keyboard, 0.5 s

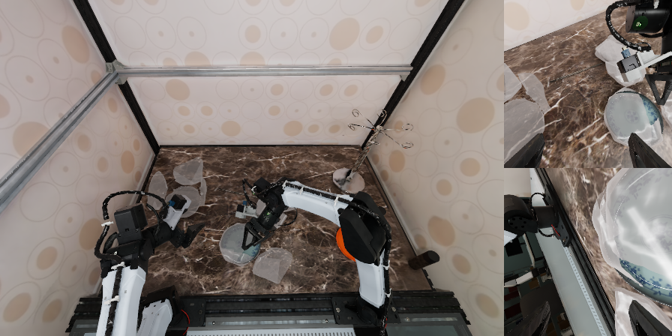R -1 691 237, -55 60 -59, 43 80 42, 70. L -186 603 291, 56 50 66, 76 0 -65, 83. Camera 795, 1 77 64, 100 -1 0

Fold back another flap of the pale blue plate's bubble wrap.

R> a2 f44 s8 i1 L> x1
